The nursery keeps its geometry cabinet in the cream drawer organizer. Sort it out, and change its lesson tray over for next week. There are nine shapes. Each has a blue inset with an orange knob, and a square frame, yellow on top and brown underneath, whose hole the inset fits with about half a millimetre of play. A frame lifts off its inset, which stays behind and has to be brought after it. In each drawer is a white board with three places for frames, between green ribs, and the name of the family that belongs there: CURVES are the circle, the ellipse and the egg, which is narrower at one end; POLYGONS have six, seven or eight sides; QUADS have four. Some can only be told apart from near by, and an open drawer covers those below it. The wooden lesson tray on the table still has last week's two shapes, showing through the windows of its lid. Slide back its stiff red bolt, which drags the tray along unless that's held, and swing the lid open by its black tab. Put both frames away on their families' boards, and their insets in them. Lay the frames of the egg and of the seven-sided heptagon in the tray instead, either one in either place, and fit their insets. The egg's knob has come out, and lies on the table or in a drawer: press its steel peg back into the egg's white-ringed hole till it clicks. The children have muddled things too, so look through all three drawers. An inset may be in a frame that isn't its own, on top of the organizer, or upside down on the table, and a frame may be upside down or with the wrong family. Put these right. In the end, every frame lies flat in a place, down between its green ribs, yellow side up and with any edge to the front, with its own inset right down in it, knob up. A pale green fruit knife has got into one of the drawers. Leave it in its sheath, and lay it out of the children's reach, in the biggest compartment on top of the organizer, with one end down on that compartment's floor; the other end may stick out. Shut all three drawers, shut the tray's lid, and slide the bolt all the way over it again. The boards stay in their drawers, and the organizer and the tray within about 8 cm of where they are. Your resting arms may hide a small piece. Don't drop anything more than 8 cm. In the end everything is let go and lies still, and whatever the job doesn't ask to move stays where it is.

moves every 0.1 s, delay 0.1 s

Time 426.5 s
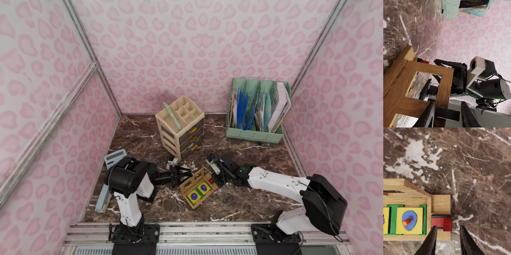C550 R527705341470587539578500562033 L497694340598506519501403524035

L500500500500500500484
L500500500500500500491
L500501499499500500493
L500501499499500500493
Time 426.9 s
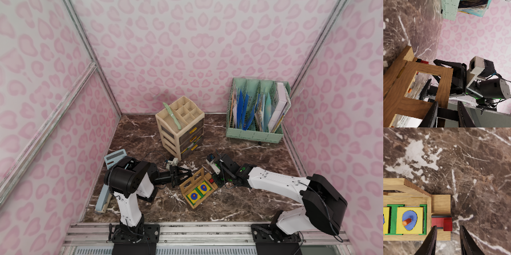C550 R527705341470587539578500562033 L497694340598506519501403523027

L500501499499500500493
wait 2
L502500497503500501490
L504499495507500502490
L507498491514500503490
L510497487521501505490
L512497484525500506490
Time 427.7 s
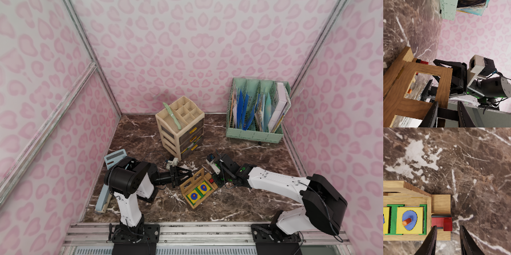C550 R527705341470587539578500562033 L498693339598506520502402517026

L512497484527500507504
L512499484525500510500
L512500484524500512490
L512502484521500514490
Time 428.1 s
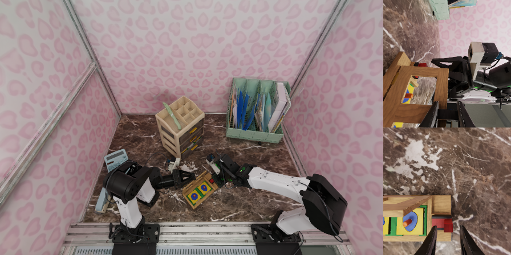C550 R527705341470587539578500562033 L501692336597506522507400496026

L511504486520500516504
L510506489520499516500
L509508489520498517500
L508511490520498517500
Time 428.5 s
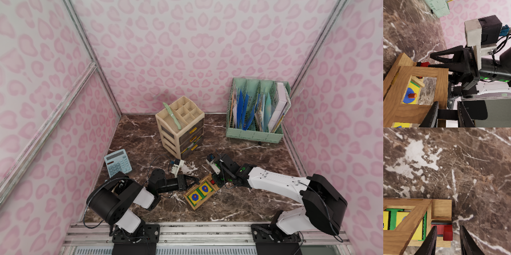C550 R527705341470587539578500562033 L505692330596516522521406474026

L508510490520498517500
L507512491520498517500
L507513491520498517500
L506514492520498517500
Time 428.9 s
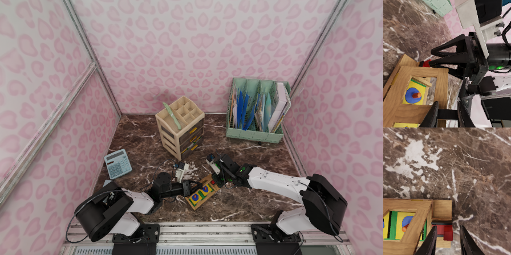C550 R527705341470587539578500562033 L509694326593525526534417456026

L506515493520498518500
L505516493519497518500
L504517494519497518500
L503518496519497518500
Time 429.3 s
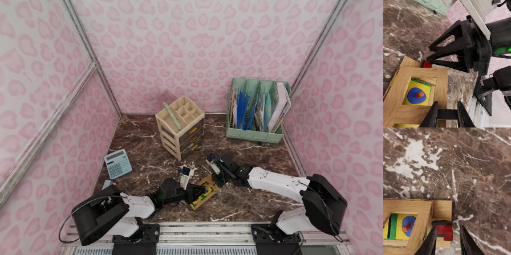C550 R527705341470587539578500562033 L512697322589532532545433441026

L503518496518497518500
L502519498518496519500
L502520498518496519500
L501521500518496519500
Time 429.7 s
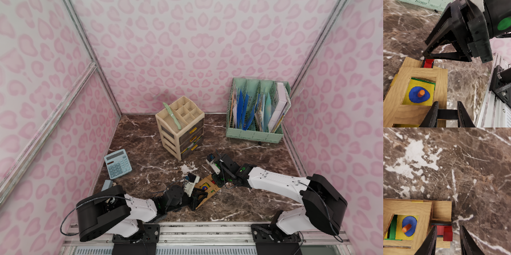C550 R527705341470587539578500562033 L514701319584538538553453430026

L500521500518496518500
L498516502513497513500
L497515503512497512500
L496514503511497512500
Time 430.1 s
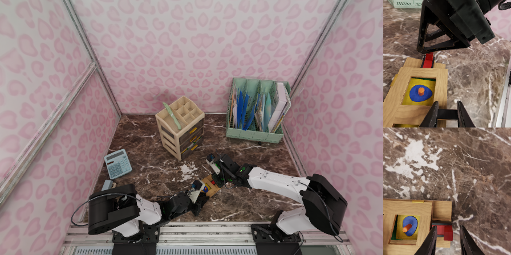C550 R527705341470587539578500562033 L516706317579542545558473423026

L497514503511496512500
L496514504510496512500
L496514504510496511500
L495513504509496511500
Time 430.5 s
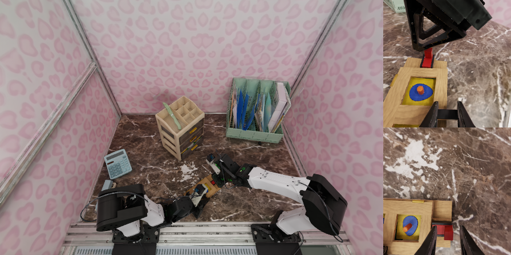C550 R527705341470587539578500562033 L516709316576543549559487421026

L495513504509496511500
L495510504506496508500
L494508505504496506500
L494506505502496505500
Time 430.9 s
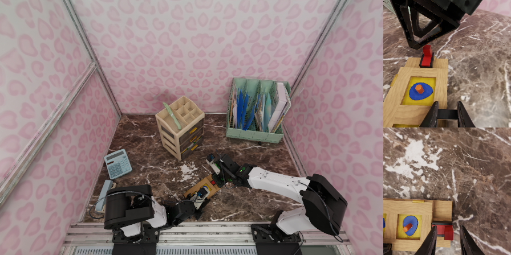C550 R527705341470587539578500562033 L517711316573544552560496420026

L494506504502496505500
L494506504502496505500
L494506505502496505500
L494506505502496505500
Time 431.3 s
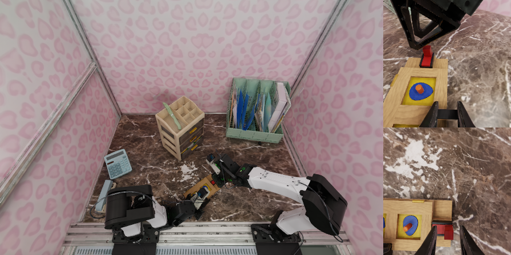C550 R527705341470587539578500562033 L517711316572544553561497420026

L494506504501498504500
L495506503501498504500
L495506502500499504500
L495506502500499504500
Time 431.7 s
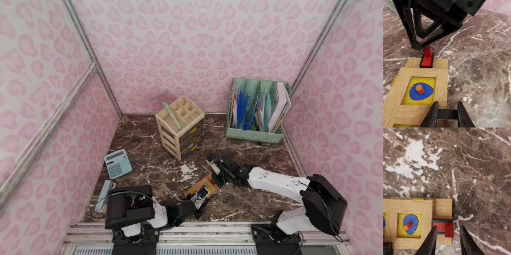C550 R527705341470587539578500562033 L517711316571544555562498421026

L495506501500499503500
L495506500
L495506500
R501501500501501500500 L496506500
R503502499 L496506500
R505505499 L496505500
R505506500502502501500 L496505500
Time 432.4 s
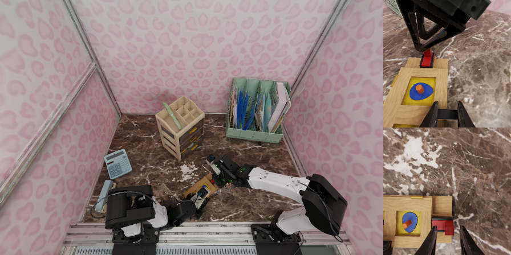C550 R528707341470588538578499562033 L517711317571544556562499422026

R502506502502502502500 L496505500
R499506503503502502500 L496505500
R497504505503502503500 L496505500
R497505506503501502500 L496505500
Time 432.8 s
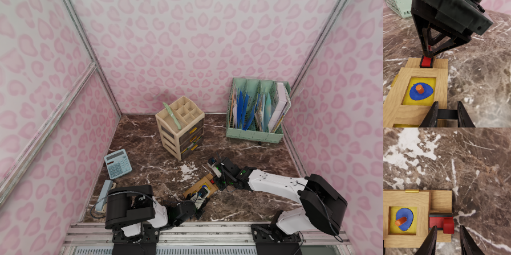C550 R529710339471588538578499562033 L517711317571544556562499422026

R498506506 L496505500
R498506504 L496505500
R498506503 L496505500
R499505504 L496505500
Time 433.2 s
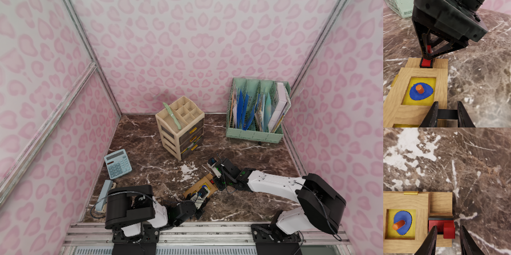C550 R529711340470587539578500562033 L517711317571544556562499422026

R499503504 L496505500
R499502503 L496505500
R499501503 L496505500
R500501503 L496505500
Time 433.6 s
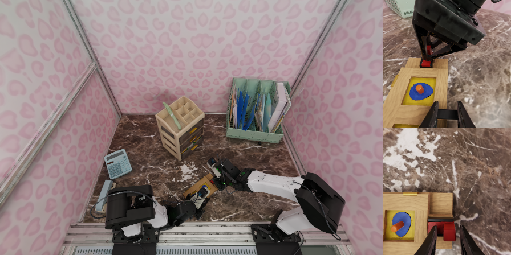C550 R529712340469587539578500562033 L517711317571544556562499422026

R500500503501501500488 L496505500
R500499502501501500488 L496505500
R500499502501501500479 L496505500
R500499502500501500485 L496505500
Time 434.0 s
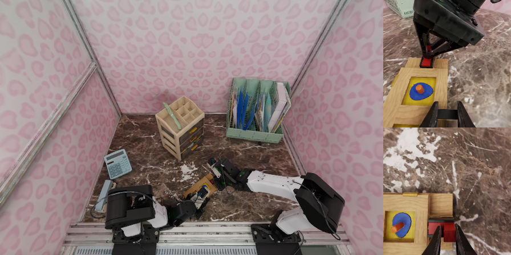C550 R529712340469587539579500562018 L517711317571544556562499422026

R500499502500501500493 L496505500
R500499501500501500493 L496505500
R499499501500501500493 L496505500
L497505500
L497504500
R497500498 L497504500
R493500495 L497504500
R494500496 L497504500
R492500495 L497504500
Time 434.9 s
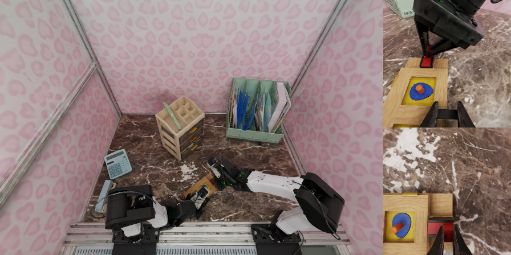C550 R528712340470587540579500562014 L517711317571544556562499422026

R492500495 L497504500
R491500494 L497504500
R491500494 L497504500
R491500494 L497504500
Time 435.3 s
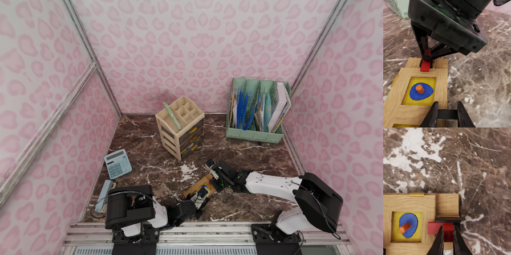C550 R526712338470587540579500562014 L517711317571544556562499422026

R492500494 L497504500
R494500496 L497503500
R494500496 L497504500
R494500496 L497504500
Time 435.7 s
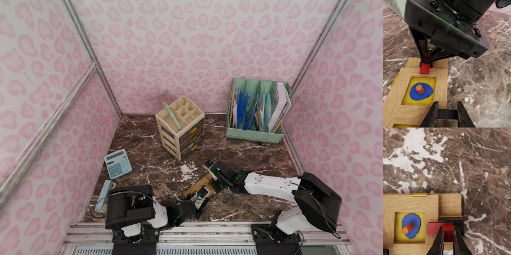C550 R525712338470587541579499561014 L516711317571544556562499422026

R494500496 L497504500
R494500496 L498504500
R494500496 L498504500
R494500496 L498503500
R494500496 L498504500
R494500496 L498504500499500502519
R494500496 L497504500499500502519
R494500496 L500501499499501500512
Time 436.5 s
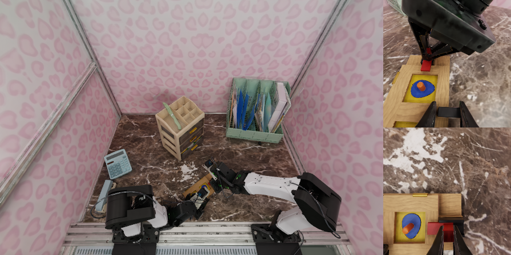C550 R525712338471587541580499560014 L515713317568546557563502422037

R495500496 L503498497498502497500
R495499497500498501518 L499488493498502497500
R495499497500498501518 L495479489498502497500
R496499497500498501514 L493472486498502496500
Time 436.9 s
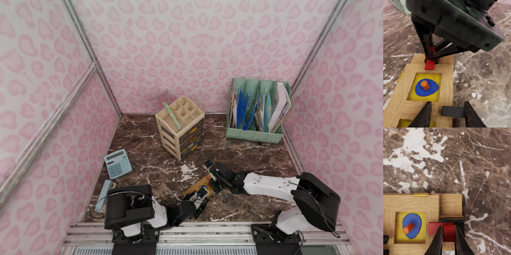C550 R525712337471587541580499560018 L514713318567547558564504423043

R498498500 L499465485498502493500
R499487501 L507470488498503491500
R499477501 L511477491497503491500
R500469502 L516481492497504489500
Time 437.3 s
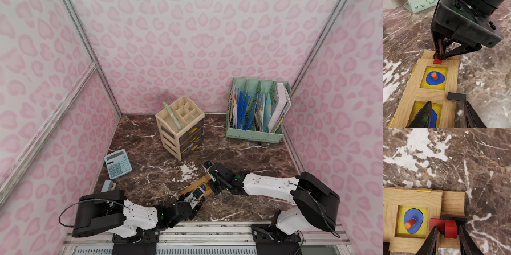C550 R524712336471587540579499561031 L507709316562551559565509424043

R502465502 L520477492498504487500
R502471507502500501500 L523472493498504484500
R502479512503500501500 L524472493499504483500
R495488522506499503500 L521467497498503483500
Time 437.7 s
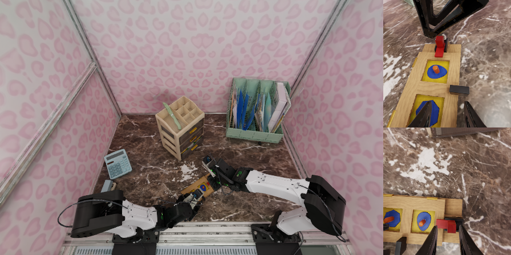C550 R521702338468585542579500561031 L506711316560554559565510424043

R489492532510499506500 L518463501498502484500
R481496538512497509508 L513462508498500484500
R476497541514496511508 L507468513498499486500
R475495540515494512511 L499476516497499488500
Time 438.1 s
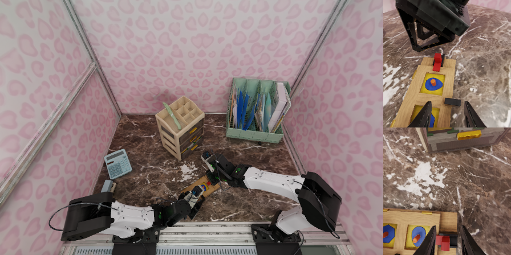C550 R519702346464581547580500560037 L508703317566547558566500425043

R475494539516494513507 L495477516497500488500
R477494535516493514511 L491471519496501488500
R480496532515493513507 L488470520496502489500
R486496523512494510500 L492477513496503492500
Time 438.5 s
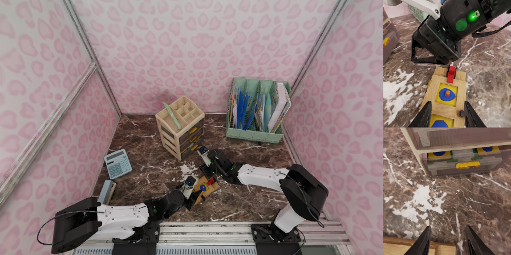C550 R512703357454570555577502563051 L504696325567542562571491430043

R488495521512494510508 L497475512495505495500
R490494520512494510508 L500470515495505497500
R493497519511494509500 L498465519496504496500
R496498521512494509506 L502474509498505497500
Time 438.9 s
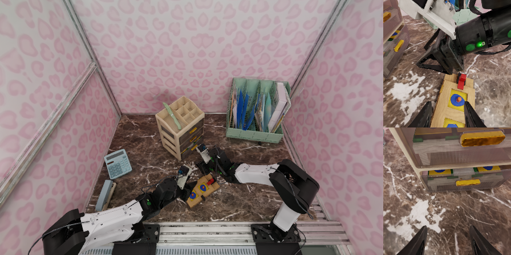C550 R508703364445560558575503567060 L499689332566543562573483434043

R497497522514494511506 L506488498499507499500
R501495525516495511500 L507495494500507499500
R503494527517495512500 L508491497502506498500
R501492527516496510500 L508487499504505497500
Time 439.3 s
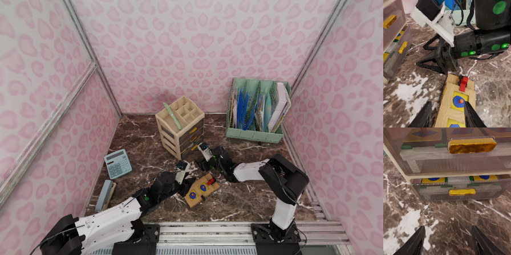C550 R508706370440551561572503569065 L498688334566546559573481434043

R498491525514496508500 L508486500504504496500
R495490521512497506500 L507486501504503496500
R494487517510497505500 L506487502504502496500
R493487515508498504500 L505488502503501497500
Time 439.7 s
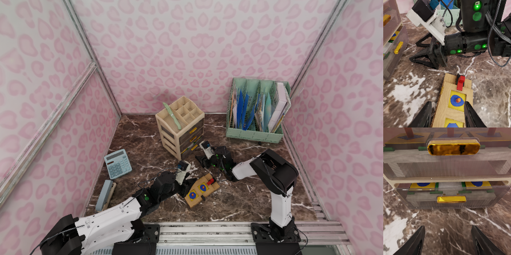C550 R509708377435541564571502571065 L499687333568546557570481431043

R493490511506499503500 L503492502502500498500
R493495510505499502500 L501496502
R494498509504499501500
R494499509503499500500
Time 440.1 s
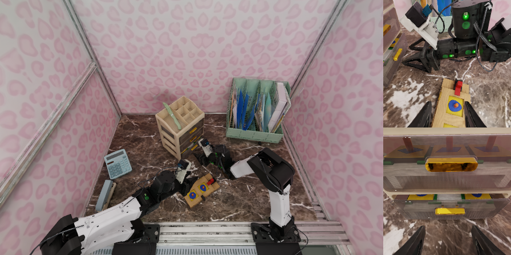C550 R506706380434537565570502571065 L500684333570542558569481430043

R494498508503499500500 L499502500
R496497507503499500500 L499502500
R499500504 L499502500
R500501503 L499502500
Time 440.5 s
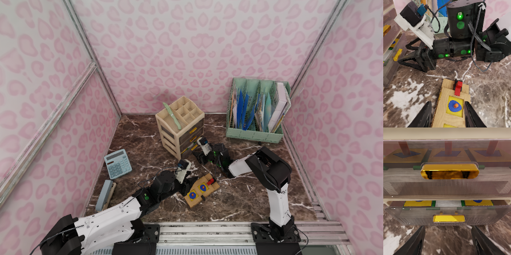C550 R505706382433535565570501571065 L500684333570542558569481430043

R501501502 L499502500
R501500502 L499502500
R501499502
R500499502
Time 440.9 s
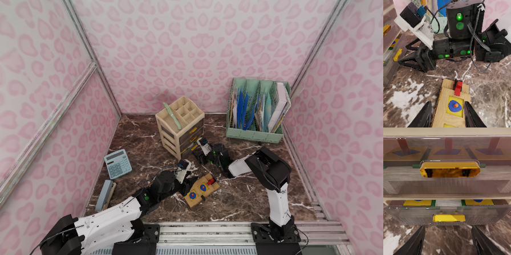C550 R505706382433536565570501571065 L500684333570542558569481430043

R500499502
R499498501
R499498501
R499498500
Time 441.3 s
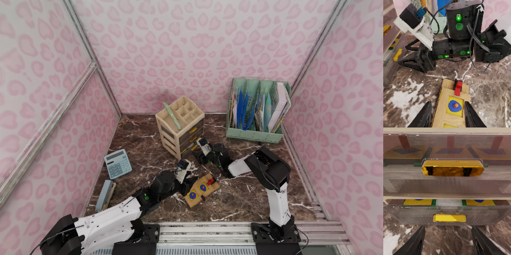C550 R505707382433536565570500572065 L500684333570542558569481430043

R500498501
hold
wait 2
R493502507501501502500
R487504514503501503500
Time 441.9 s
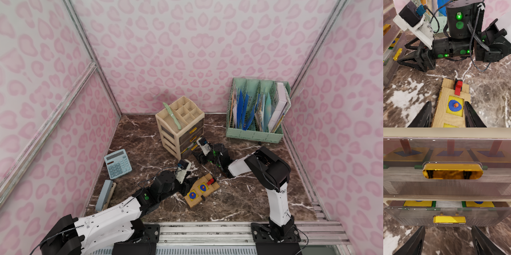C550 R504706383433535565569499572065 L500684333570543558569481430043

R488504513502501503500
R495503508
R496498505
R493496508501501502500
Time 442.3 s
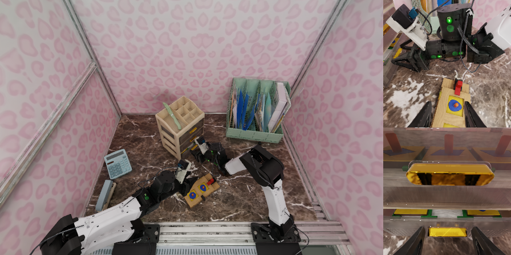C550 R501708386432532566569499572065 L500684333570543558569481430043

R493498508
R495500505
R498501502
R498500501
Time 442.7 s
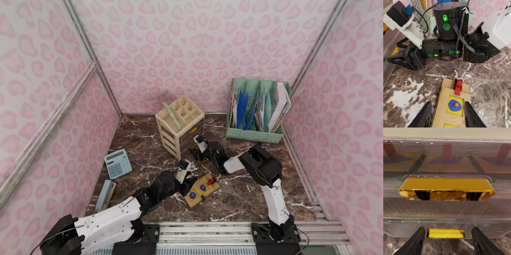C550 R500707388432531566570499572065 L500684333570543557569481430043

R507500494
R516500488
R520499484
R520494483499502500500
R518478486502502502500
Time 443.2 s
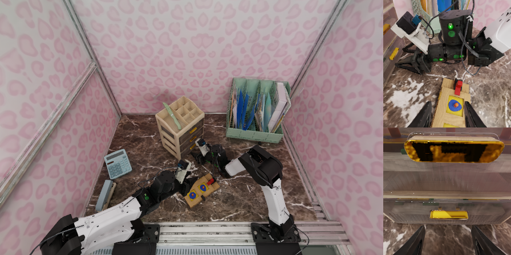C550 R503712384432535565569500572065 L500684333570543557569481430043

R520469487503503502500
R527464482502505501500
R533463478500506499500
R536467474498506497500
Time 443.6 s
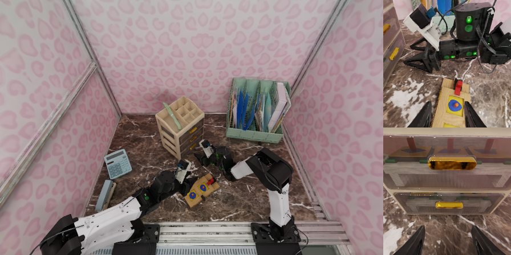C550 R508704378433533566570499572065 L500684333570543557569481430043

R537473474496507495500
R532487479495507494500
R534496476493507493500
R536500473493507493500
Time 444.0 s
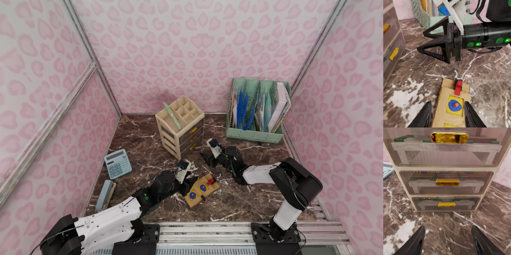C550 R516691371435531569572498569065 L500684333570543557569481430043

R537501472493507493500
R537497472494507494500
R538498471494508494500
R540502469493508493500
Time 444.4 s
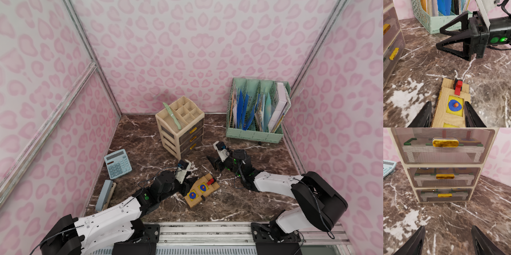C550 R524686363438535571575497567065 L500684333570543557569481430043

R533507475494507494500
R530510479494507494500
R528515481493507494500
R527514481494506494500
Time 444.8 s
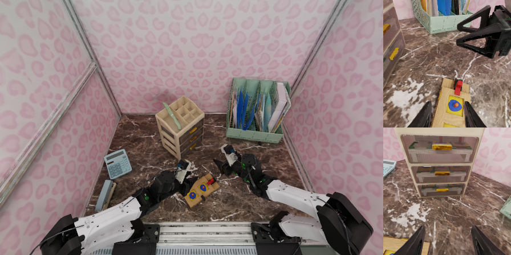C550 R532683356442536573577496564065 L500684333570543557569481430043

R525511483495506495500
R522511486495506496500
R520513488495505496500
R518514489495505496500
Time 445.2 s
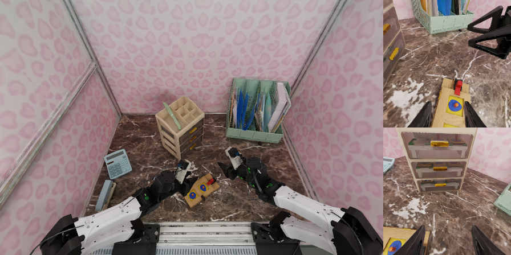C550 R536682352444538574578496562065 L500684333570543557569481430043

R517513490495505496500
R516512490496505497500
R516511490496505497500
R514512491496504497500
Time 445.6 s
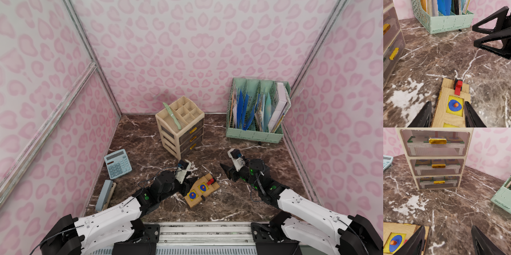C550 R539681350446539574579495561065 L500684333570543557569481430043

R512512494496504497500
R510513495496504497500
R509513496496504498500
R509512496497503498500
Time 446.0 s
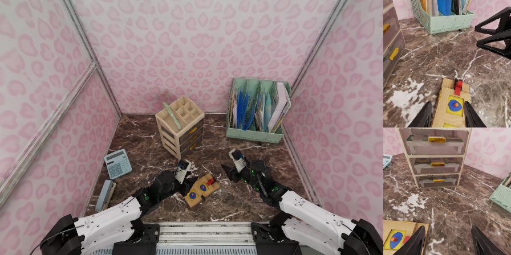C550 R540681349446540575580495560065 L500684333570543557569481430043

R509511497497503498500
R507509497497503499500
R505505499
R503502500
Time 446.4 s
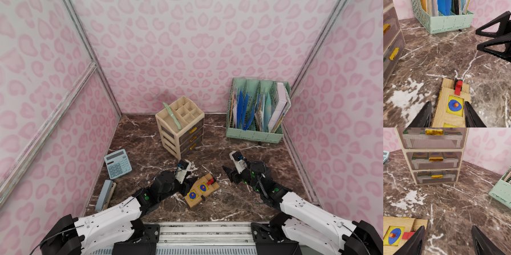C550 R542684348448542575581495559065 L500684333570543557569481430043

hold
hold
hold
hold
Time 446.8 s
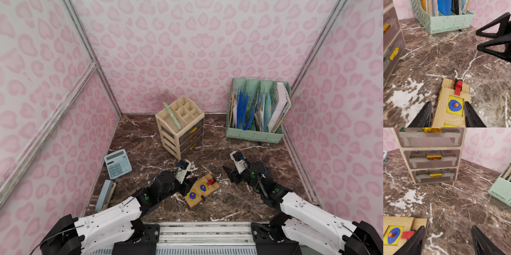C550 R542684348449543575582496558065 L500684333570543558569481430043

hold
hold
hold
hold
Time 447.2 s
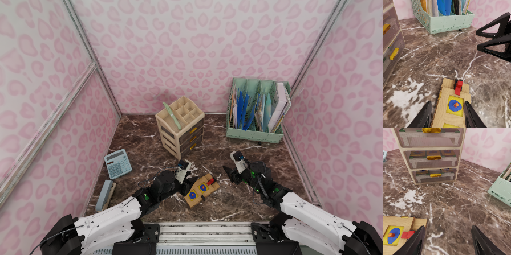C550 R542684348450543575582496557065 L500684333570543558569481430043

hold
hold
hold
hold
